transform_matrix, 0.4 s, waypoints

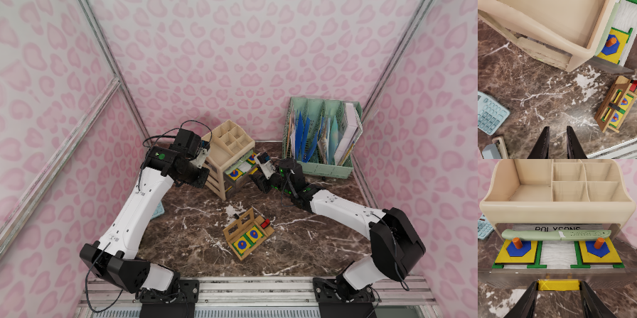R 371 -7 212, 64 66 -40, 72 -69 0, 49. L 298 195 282, 40 -15 -91, -38 -93 -1, 19. Camera -117 55 887, 64 1 -77, 0 -100 -1
right matrix: 0.271 0.721 0.638 0.371 0.288 -0.693 0.661 -0.007 0.918 0.005 -0.396 0.212; gripper: 0.049
left matrix: 0.836 -0.379 0.396 0.298 -0.349 -0.925 -0.149 0.195 0.423 -0.013 -0.906 0.282; gripper: 0.019

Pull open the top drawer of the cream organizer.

right matrix: 0.282 0.728 0.625 0.348 0.304 -0.686 0.661 -0.031 0.910 0.004 -0.415 0.213; gripper: 0.038
left matrix: 0.836 -0.379 0.397 0.298 -0.349 -0.925 -0.150 0.195 0.424 -0.013 -0.906 0.282; gripper: 0.020
